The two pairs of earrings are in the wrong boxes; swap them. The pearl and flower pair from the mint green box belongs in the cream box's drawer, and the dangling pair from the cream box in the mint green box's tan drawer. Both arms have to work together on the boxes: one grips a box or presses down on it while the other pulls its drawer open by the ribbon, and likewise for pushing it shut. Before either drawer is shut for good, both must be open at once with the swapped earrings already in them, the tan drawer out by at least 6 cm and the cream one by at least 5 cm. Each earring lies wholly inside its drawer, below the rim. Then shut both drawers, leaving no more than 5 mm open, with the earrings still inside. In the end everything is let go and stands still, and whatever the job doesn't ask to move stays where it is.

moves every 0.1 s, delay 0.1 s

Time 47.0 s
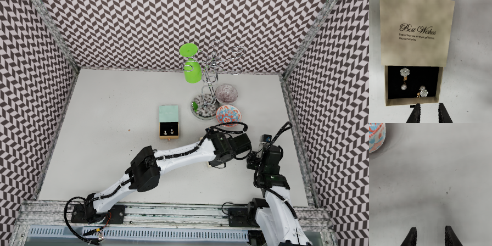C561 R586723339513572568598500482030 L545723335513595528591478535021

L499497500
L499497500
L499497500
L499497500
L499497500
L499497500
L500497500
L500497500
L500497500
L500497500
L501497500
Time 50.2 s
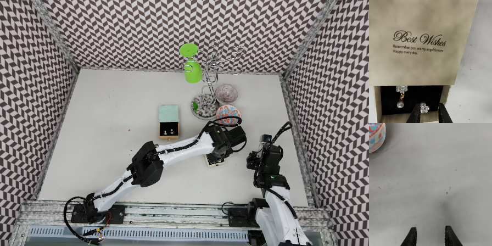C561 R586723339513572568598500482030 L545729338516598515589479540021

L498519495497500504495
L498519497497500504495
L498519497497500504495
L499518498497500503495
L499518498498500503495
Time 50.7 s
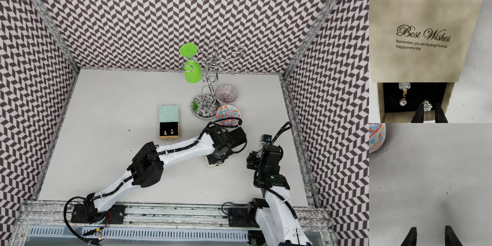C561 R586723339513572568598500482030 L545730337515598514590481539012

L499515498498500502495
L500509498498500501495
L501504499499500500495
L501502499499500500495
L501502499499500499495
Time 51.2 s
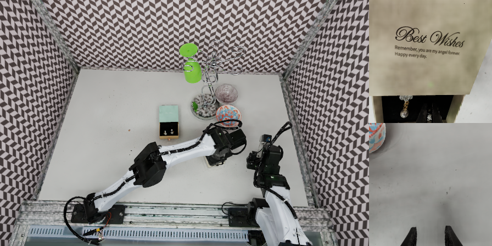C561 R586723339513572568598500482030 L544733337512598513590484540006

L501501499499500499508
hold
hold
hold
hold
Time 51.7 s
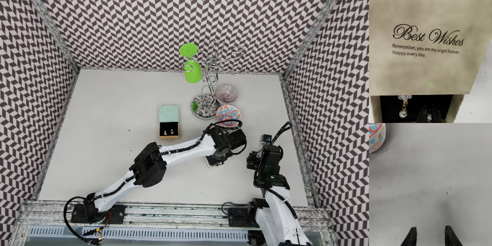C561 R586723339513572568598500482030 L545733337513598512590483540006

hold
hold
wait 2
L499479500502500497500
L498459500503500494500
L491449505504501494500
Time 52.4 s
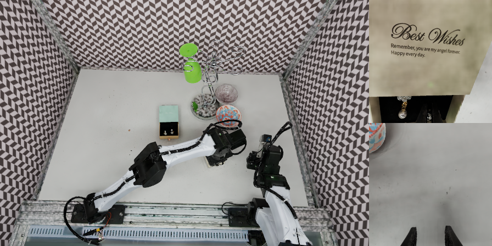C561 R586723339513572568598500482030 L545733336513598512590483539006

L485441511504502495500
L474446518505504497500
L464457524504506500500
L457467527504507503500
L458473528505508503500
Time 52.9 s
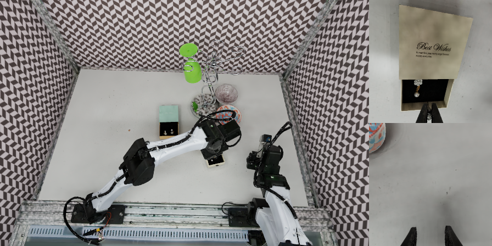C561 R586723339513572568598500482030 L536721342516598514591480536006

L459476526505509503500
L460476524505510503500
L475475519506509500500
L475476521506509500500
L472478522507509500500
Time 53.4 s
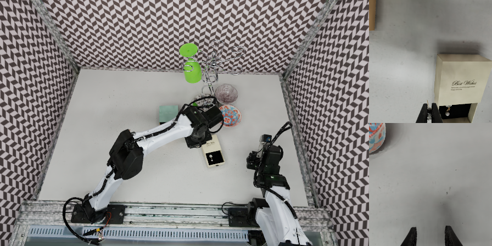C561 R586723339513572568598500482030 L521720351511599513595486529006

L466479525507509501500
L474478521506507500500
L474477525507507500500
L472479525507509501500
L465481526507510502500
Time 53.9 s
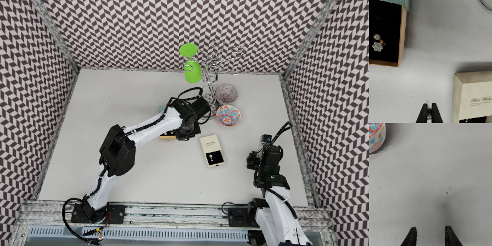C561 R586723339513572568598500482030 L510720358508599514597489520006

L474480520507508501500
L472480523508507501500
L471481524508508502500
L466483527508509503500
L463485530508508503500
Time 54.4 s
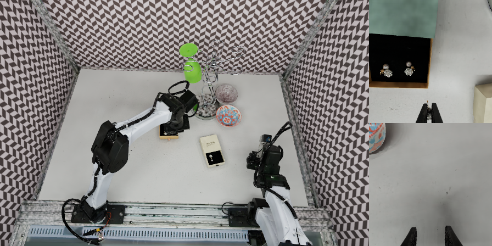C561 R586723339513572568598500482030 L498720365506599514599492512006

L464486529508507502500
L471485524508506502500
L480487519508505501500
L485489517508504500500
L489490514507503500500
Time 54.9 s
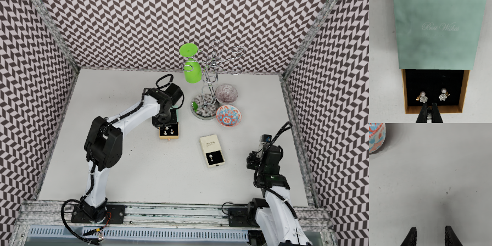C561 R586723339513572568598500482030 L487723372504599514600495508006

L493486512507502499500
L496482512507501499500
L497486509506501500500
L497488507505501500500
L497491506504500501500
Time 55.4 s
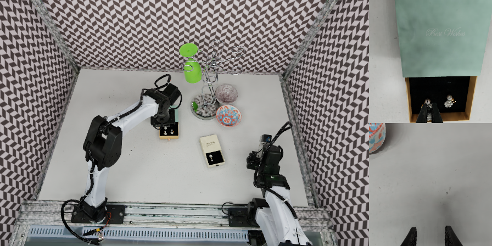C561 R586723339513572568598500482030 L486725373504599515600495505006

L497494506503500501500
L497496506
L497499505502500502500
L496499505
L496498505
L496498505
L497498505
L496498505
L496498505
L497498505
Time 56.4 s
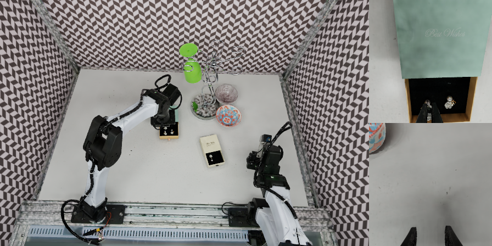C561 R586723339513572568598500482030 L486725373504599516600495505006

L497498505
L499498504
L500497503
L501496503
L502496502
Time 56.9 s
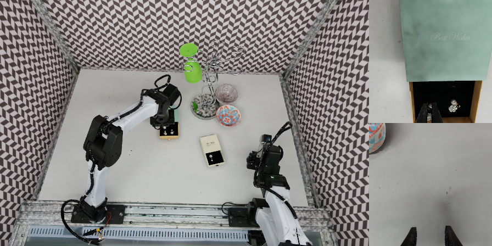C561 R586723339513572568598500482030 L485725374502599517600497505006

L502497502
L501498501
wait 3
L501505502499500500500
L502511505498500501500
L502514506
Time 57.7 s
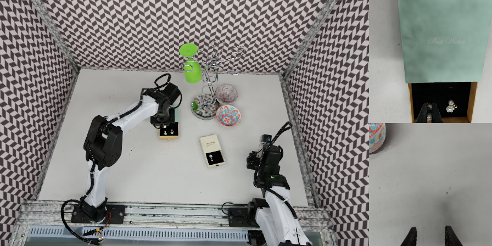C561 R586723339513572568598500482030 L486725376503598518600496505006

L501516504497500502500
L499513503497500501500
L500510505
L499507503
L500505501
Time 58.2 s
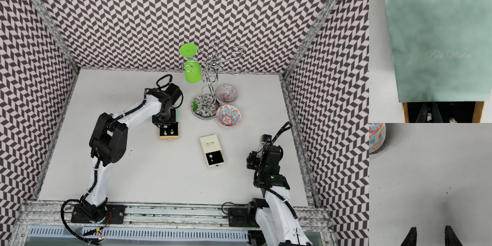C561 R586723339513572568598500482030 L486730378501599515600498505006

L500504500498500500514
L500504500498500500510
L500504499498500500505
L499504497
L499504497
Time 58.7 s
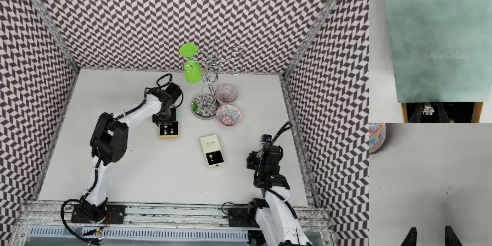C561 R586723339513572568598500482030 L486730379501599516600498505017

L499504497
L499503498
L501482499503500498500
L502461500507500495500
L509462491503501495511
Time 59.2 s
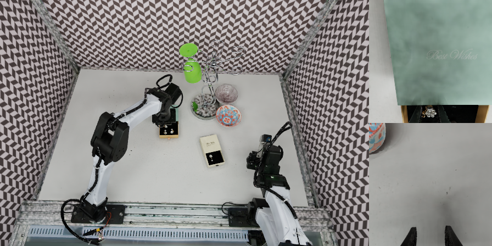C561 R586723339513572568598500482030 L485731378501599514600498505017

L515465484500502495511
L517474481497502496507
L518484479496502497500
L515488480496501498500
L512492483496500498500
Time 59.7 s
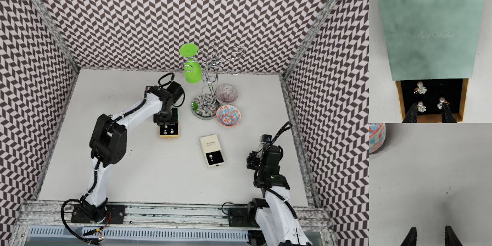C561 R586723339513572568598500482030 L489725373504599511600496502027

L510492486497499498500
L510493488497499498500
L510494488497499499500
L510495489
L510498488497499499500
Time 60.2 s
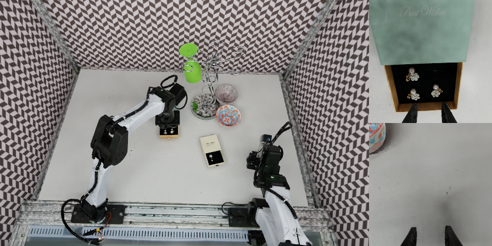C561 R586723339513572568598500482030 L491724370504600507600495502027

L508499490
L506499492
L505499495
L505498496
L505497496
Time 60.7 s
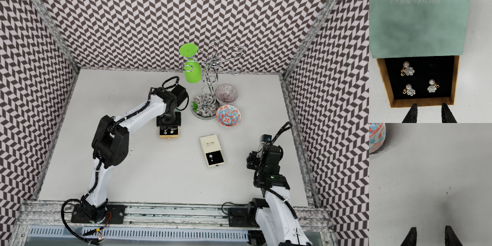C561 R586723339513572568598500482030 L492725369504600505600495502027

L504497496
L504497497
L503498498
L501498499
hold
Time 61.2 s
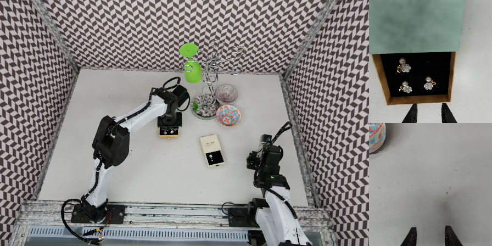C561 R586723339513572568598500482030 L493724368505600505600495503027

hold
hold
L499505511504499501496
L500510520506498502500
L500513525508498503500
L499518524506498503500
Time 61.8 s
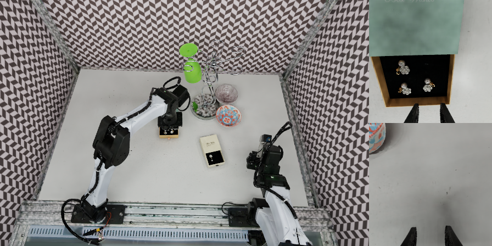C561 R586723339513572568598500482030 L494726370504600507600496504024

L497519520505498503500
L497514516504499502500
L498513513503499502500
L497512511503499502500
L497512510502499502500
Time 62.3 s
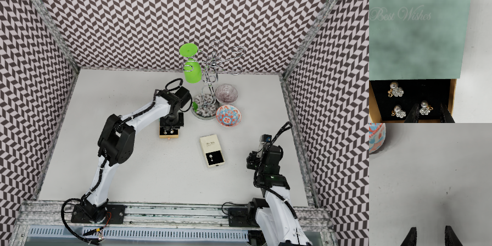C561 R586723339513572568598500482030 L495731372502600508600498504024

L497510509
L496508508
L496505509
L497504506501499501500
L497504502500500501500
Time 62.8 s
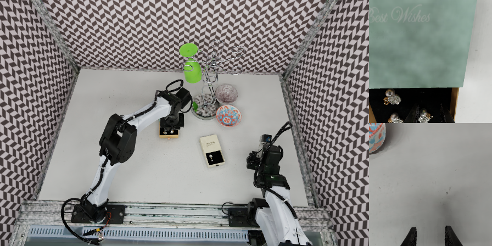C561 R586723339513572568598500482030 L495733372501600507600498504024

L497504499499500502500
L497504498
L496504499498500502495
L495504500499500502495
L496504501499500501495
L496505502499499501495
L496505501499499501495
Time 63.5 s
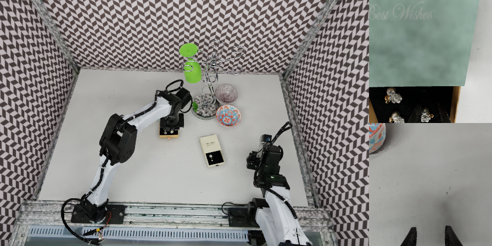C561 R586723339513572568598500482030 L494733372501600506600499504016

L497504501499500501495
L499503500500500501495
L499503501500500501495
L499503501500500501495
L499502501500500500495
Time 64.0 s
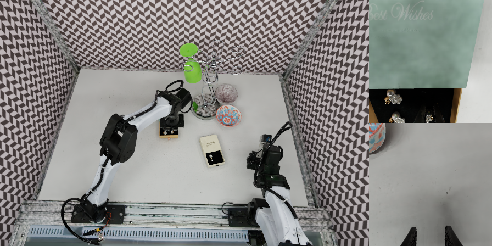C561 R586723339513572568598500482030 L494733372500600506600499504008

L498502501500500500495
L499502500500500500495
L499502500500500500495
L499502500500500500508
L499502500
L499502500
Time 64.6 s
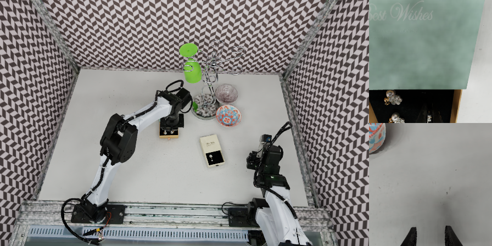C561 R586723339513572568598500482030 L494733372500600506600499504006

L499502500
hold
hold
hold
hold
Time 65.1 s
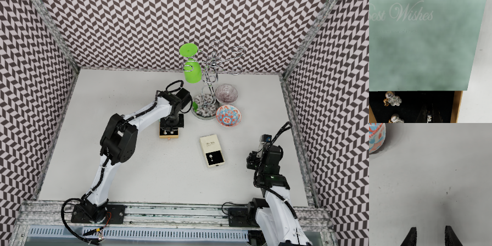C561 R586723339513572568598500482030 L494734372501600506600499504006

hold
L499481500503500498500
L498461499507500495500
L506450495507499494500
L514441492507498494500
L529450487505497493500
L538463480503496494500
L544475473501496495500
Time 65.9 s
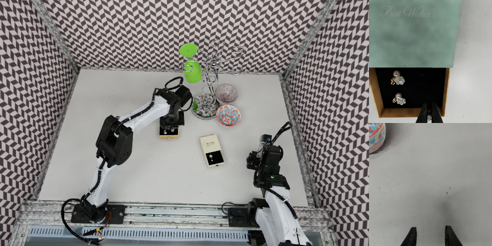C561 R586723339513572568598500482030 L497726370504599509600496506006

L545479471500494494500
L544481473500493493500
L543486474499492494500
L532489480499494495500
L533489480499494495500
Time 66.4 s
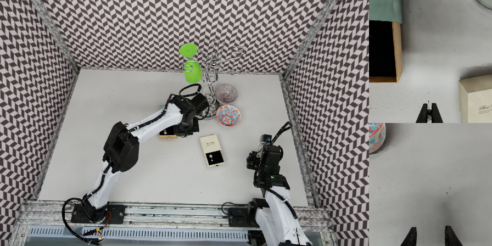C561 R586723339513572568598500482030 L514722360508599511599490511006

L535488477499493494500
L542487475500493493500
L535488478500495494500
L536489477500495494500
L537491478500494493500
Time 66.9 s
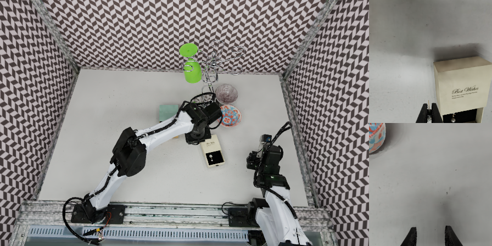C561 R586723339513572568598500482030 L525722352512599511598487516006

L541491477500493493500
L533491480500495494500
L531491481501496494500
L526491484500496495500
L527491487501496494500
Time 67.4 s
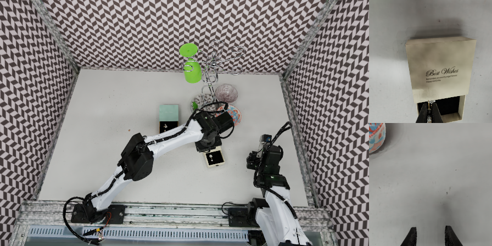C561 R586723339513572568598500482030 L535724345515598511596483522006

L526492487501497495500
L520492487501498496500
L518492489501498496500
L515492492501499497500
L515493493502499497500
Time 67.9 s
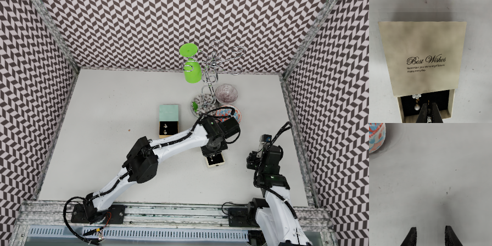C561 R586723339513572568598500482030 L540725342516598511595481524006

L515494493502500497500
L513494492
L513493493502500497500
L512492495502500497500
L511490497502500497500
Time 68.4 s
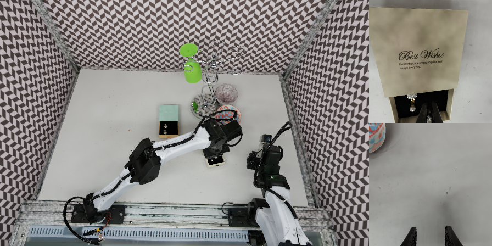C561 R586723339513572568598500482030 L542727340516598510595482525006

L510488497502500497500
L510487497502500497500
L509487497502500497500
L509488496502500497500
L506491496
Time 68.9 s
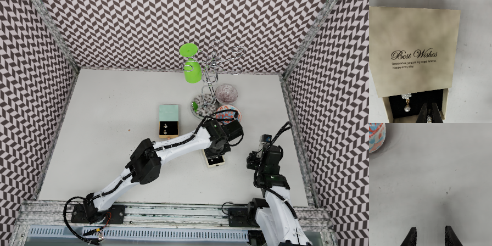C561 R586723339513572568598500482030 L544726341518598511595480525006

L503494497
L501495499
L499496501
L498498501
L498498501
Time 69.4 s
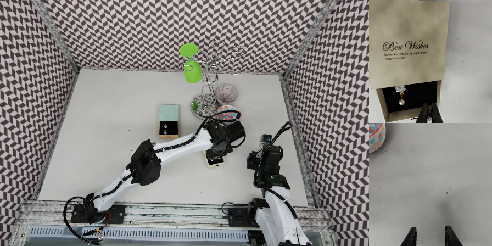C561 R586723339513572568598500482030 L545725339518598512595479525006

L498498500
L499498500
L499498501
L499498501
L499498500
L499498500
L499498500
L499498501
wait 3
L500498500
L501497500
L501496500
L501496500
L501497500
hold
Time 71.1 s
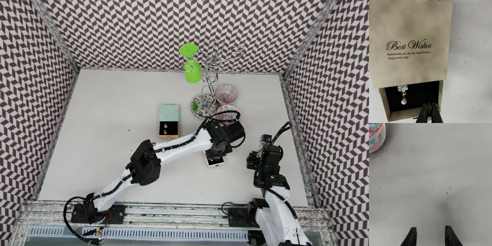C561 R586723339513572568598500482030 L545725339519598512595479525006

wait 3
L500507500499501501500
L500512500499502502500
L500516500499502503500
L501520499498502503500
L501524498498502504500
L502527497498502504500
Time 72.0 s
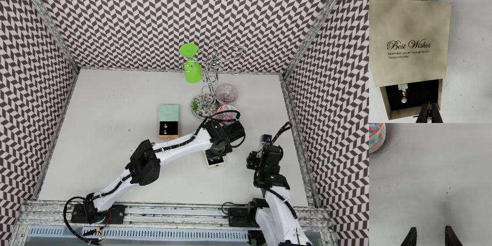C561 R586723339513572568598500482030 L544725339519598512595479524006

L502527497498502504500
L501526498498501504500
L500525498498501504514
L500523498498501504510
L500524498498501504505
L500524498498501504500
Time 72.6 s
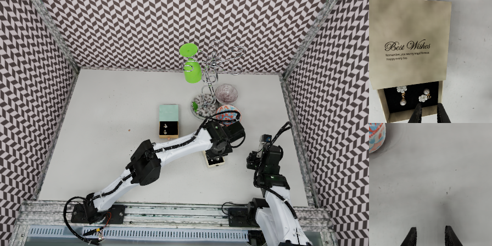C561 R586723339513572568598500482030 L545726339518598512595479524017

L500520498498501504500
L501511499
L502500500
L504475501502501495500
L503458501504501492500
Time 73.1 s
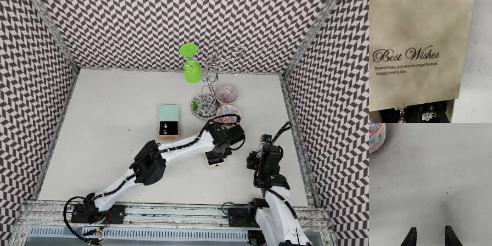C561 R586723339513572568598500482030 L545732339515598510596483524017

L498453495503501493500
L493449489503502495500
L487456482502503498500
L483470478501503501500
L480482479500503504500
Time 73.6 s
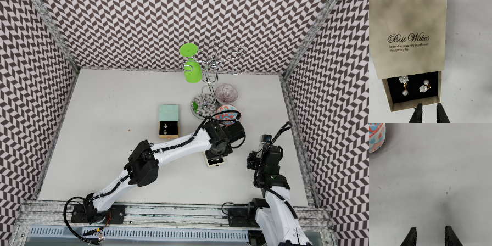C561 R586723339513572568598500482030 L543721336519597512595479521017

L484486487501501503500
L490486495
L492485498
L494488499501500500500
L494491498
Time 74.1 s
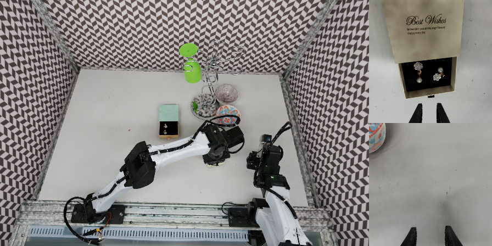C561 R586723339513572568598500482030 L540722333515598511597483520017

L494494498500500501500
L494497498
L495498499500500502500
L494501499
L494503499499500503500
L495503499
L495503499
L495503499
L496501499
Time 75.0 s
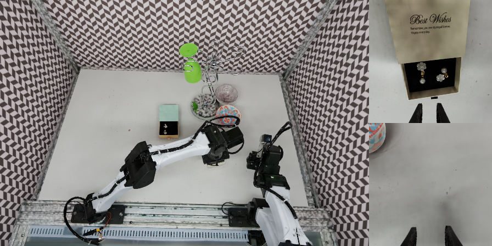C561 R586723339513572568598500482030 L540723332514598510597484519017

L496500499
L496500499
L497500500
L498500500
hold
hold
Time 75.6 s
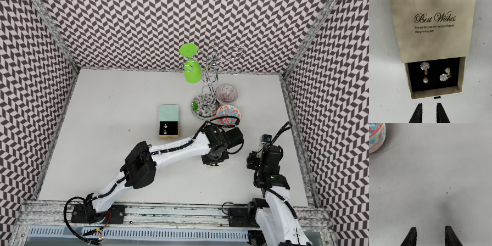C561 R586723339513572568598500482030 L539723332512599510597486520017

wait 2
L500509506496499499500
L500516510493499499500
L501518509491499499500
L501518508492499499500
L502514502494500499500
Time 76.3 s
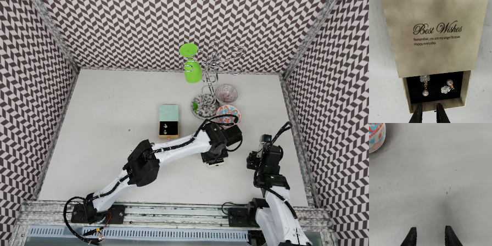C561 R586723339513572568598500482030 L539729336511599505597488522017

L503510497495501499500
L504508495496501499500
L504508496497501499500
L503508496
L504507497
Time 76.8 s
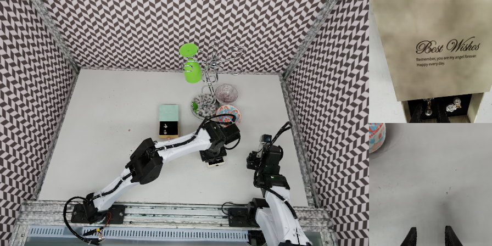C561 R586723339513572568598500482030 L538732336510600502597490523017

L504505497
L503505497
L501505495498501501500
L499505493498501502500
L499505493498501502495
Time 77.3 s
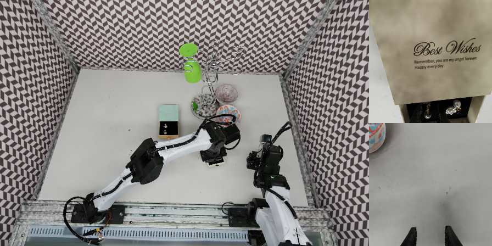C561 R586723339513572568598500482030 L538733336510600502597490523017

L499503493498501502495
L500503494499501501495
L500503494499501501495
L501503494499501500495
L501503494499501500495
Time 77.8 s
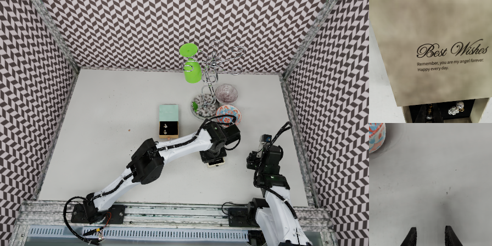C561 R586723339513572568598500482030 L538733336508600502597491522006

L500503495499501500495
L500503496499501500495
L500502498499500500495
L499501498499500500508
L500501498
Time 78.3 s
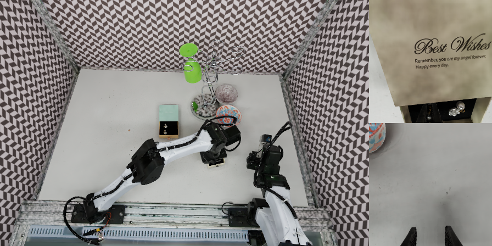C561 R586723339513572568598500482030 L538734335508600502597492522006

L499501498
L499500498
L499500498
L499500498
L499500498
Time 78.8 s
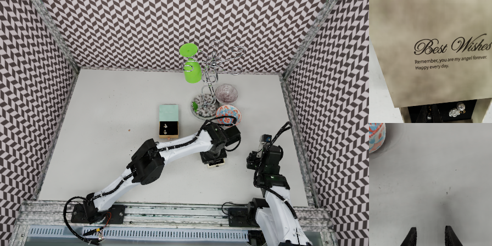C561 R586723339513572568598500482030 L538734335508600502597491522006

hold
L500476500502500496500
L501453502505500491500
L496439508506500490500
L493427516506501488500
L483436526506502490500
L472452532505503494500
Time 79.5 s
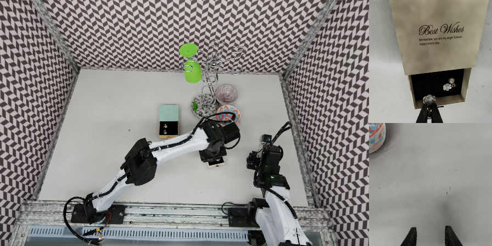C561 R586723339513572568598500482030 L537721335516599504597484519006

L464464537505503496500
L471475528503503498500
L473478525504504498500
L473478527504505497500
L468477529505506496500
